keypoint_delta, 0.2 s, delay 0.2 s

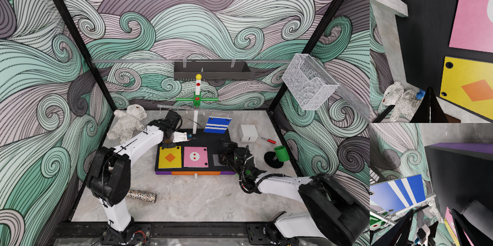R 190 674 416, -30 35 89, -14 90 -41, 75. L -77 681 455, 3 91 41, 6 41 -91, 0. Camera 792, 0 76 65, 100 0 0

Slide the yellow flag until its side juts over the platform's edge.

R500500500 L500516502491501498492501498
